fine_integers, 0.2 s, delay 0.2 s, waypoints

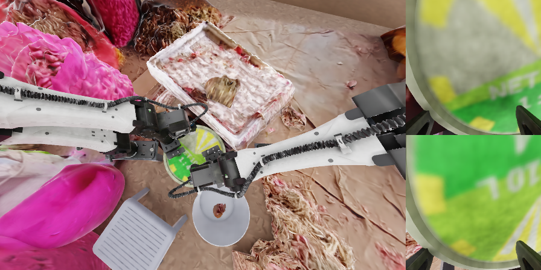R -50 -37 342, 15 12 -98, 88 45 18, 94. L 29 132 343, -11 -12 -99, -86 -48 15, 94. Camera -82 1 896, 27 2 -96, 3 -100 -2
-4966,-3695,34205,15983,26186,2760,9400,2917,13246,34335,25760,-15041,-512,9400

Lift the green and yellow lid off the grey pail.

-4086,-1129,34169,16350,26008,4704,9400,1539,10406,34545,23948,-15040,-386,9400
